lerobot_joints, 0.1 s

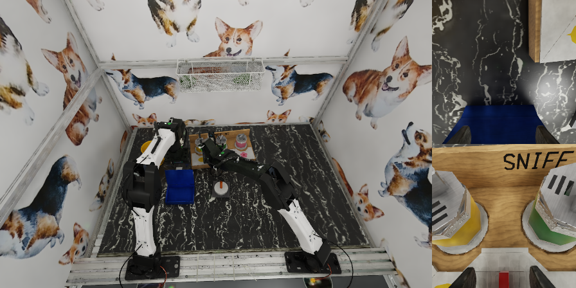R joints 47 139 115 -23 27 27, 497 73 68, 74 10 -66, 11 -99 -2, 47. L joints -13 119 107 -77 2 -11, 398 222 111, 1 -3 -100, 0 -100 3, 59. Camera -119 58 878, 64 -1 -77, -3 -100 -1
{"right_j1.pos": 47.5, "right_j2.pos": 139.1, "right_j3.pos": 114.7, "right_j4.pos": -22.9, "right_j5.pos": 26.9, "right_j6.pos": 27.5, "right_grip.pos": 52, "left_j1.pos": -12.5, "left_j2.pos": 118.7, "left_j3.pos": 107.2, "left_j4.pos": -76.9, "left_j5.pos": 2.2, "left_j6.pos": -11.0, "left_grip.pos": 66}

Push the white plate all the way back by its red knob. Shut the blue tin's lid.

{"right_j1.pos": 47.9, "right_j2.pos": 139.6, "right_j3.pos": 113.8, "right_j4.pos": -22.5, "right_j5.pos": 28.0, "right_j6.pos": 28.1, "right_grip.pos": 51, "left_j1.pos": -12.7, "left_j2.pos": 118.1, "left_j3.pos": 106.4, "left_j4.pos": -78.5, "left_j5.pos": 0.9, "left_j6.pos": -11.1, "left_grip.pos": 66}
